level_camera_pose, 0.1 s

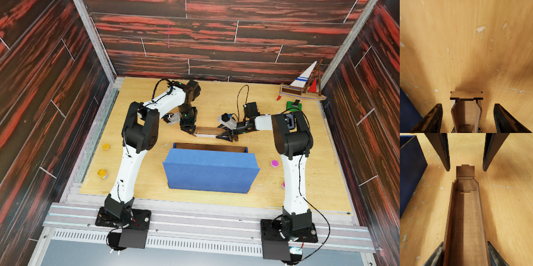R 98 869 572, -89 45 5, 6 0 100, 44. L -29 839 582, 18 98 -3, 7 1 100, 59. Camera 883, 1 84 55, 100 -1 0
R524717393411545505506500600044 L493710396518598497507501600059

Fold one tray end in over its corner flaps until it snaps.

R524718393411546505506501600042 L495712395522598497507501600060
